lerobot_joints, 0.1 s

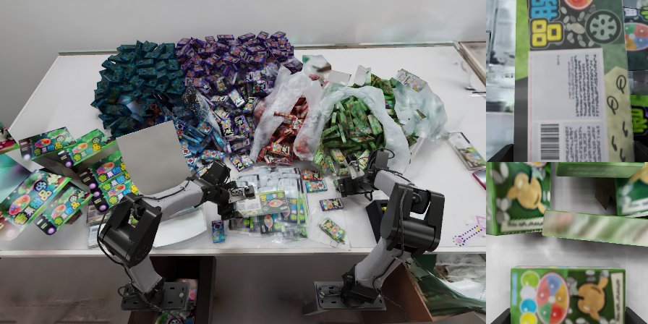R joints -18 105 61 -26 -13 -26, 380 -386 18, 38 12 -92, 20 -98 -5, 80. L joints -33 102 61 -24 25 47, 294 41 48, 9 -55 -83, -100 -9 -5, 86. Camera -96 4 917, 56 2 -83, 0 -100 -3
{"right_j1.pos": -17.6, "right_j2.pos": 104.6, "right_j3.pos": 60.6, "right_j4.pos": -25.6, "right_j5.pos": -12.5, "right_j6.pos": -26.5, "right_grip.pos": 87, "left_j1.pos": -33.2, "left_j2.pos": 102.2, "left_j3.pos": 61.1, "left_j4.pos": -23.9, "left_j5.pos": 25.0, "left_j6.pos": 47.1, "left_grip.pos": 94}

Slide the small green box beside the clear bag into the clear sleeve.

{"right_j1.pos": -17.1, "right_j2.pos": 98.3, "right_j3.pos": 62.7, "right_j4.pos": -32.2, "right_j5.pos": -14.1, "right_j6.pos": -32.0, "right_grip.pos": 83, "left_j1.pos": -39.8, "left_j2.pos": 95.3, "left_j3.pos": 54.6, "left_j4.pos": -19.3, "left_j5.pos": 17.2, "left_j6.pos": 31.8, "left_grip.pos": 83}
